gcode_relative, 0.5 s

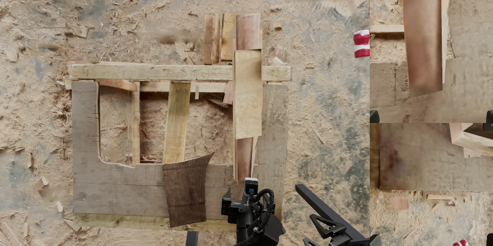R 187 -86 869, 46 40 -80, 89 -18 42, 93. L 313 73 850, 43 -18 -88, -23 -97 9, 94. Camera 597 145 1645, -6 9 -99, -17 -98 -8

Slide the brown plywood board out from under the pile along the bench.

T1 G91 G1 X0.0 Y0.0 Z0.0 A0.0 B0.0 C0.0 S93.8
T2 G91 G1 X-21.0 Y31.2 Z58.5 A-1.0 B-3.5 C-0.2 S93.6
